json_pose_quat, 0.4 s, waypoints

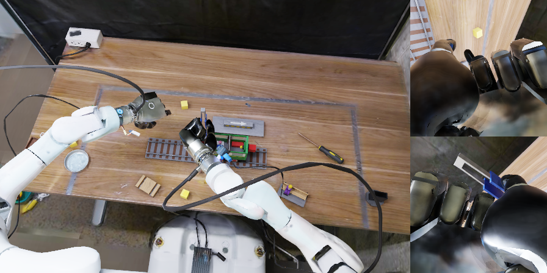R 524 49 226, 89 -20 -42, -20 -98 4, 17, tips 37 -144 241, 38 -170 241, 32 -137 144, 51 -142 133, 63 -144 118. L 552 209 159, 31 8 -95, 75 -64 19, 19, tips -40 150 233, -40 178 233, -17 148 143, 1 156 132, 19 161 122. Camera 32 1 1135, 43 4 -90, 9 -100 0
{"right": {"position": [0.524, 0.049, 0.226], "rotation": [0.071, 0.839, -0.076, 0.534], "gripper": 0.017, "thumb": [0.037, -0.144, 0.241], "index": [0.038, -0.170, 0.241], "middle": [0.032, -0.137, 0.144], "ring": [0.051, -0.142, 0.133], "little": [0.063, -0.144, 0.118]}, "left": {"position": [0.552, 0.209, 0.159], "rotation": [0.030, 0.891, 0.425, 0.158], "gripper": 0.019, "thumb": [-0.040, 0.150, 0.233], "index": [-0.040, 0.178, 0.233], "middle": [-0.017, 0.148, 0.143], "ring": [0.001, 0.156, 0.132], "little": [0.019, 0.161, 0.122]}}

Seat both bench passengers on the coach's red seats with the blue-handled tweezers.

{"right": {"position": [0.523, 0.047, 0.188], "rotation": [0.074, 0.842, -0.071, 0.530], "gripper": 0.014}, "left": {"gripper": 0.022, "thumb": [-0.039, 0.151, 0.233]}}
